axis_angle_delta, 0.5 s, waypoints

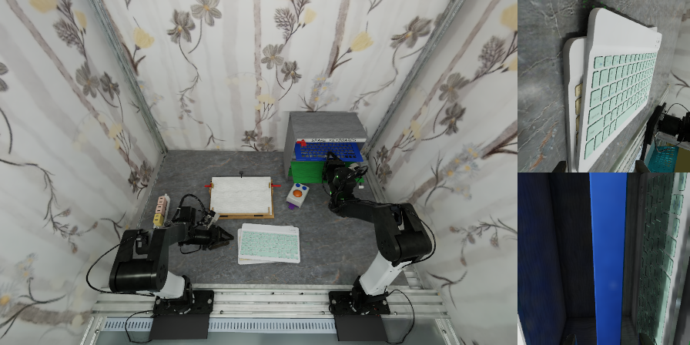R 506 -250 225, 100 -3 -1, -1 0 -100, 35. L 208 168 55, 11 -86 -50, 8 -49 87, 39. Camera -107 61 878, 63 -1 -78, 0 -100 2

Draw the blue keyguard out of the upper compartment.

right position: 0.3 0.0 0.1; gripper: 0.0
left position: 0.0 0.0 0.0
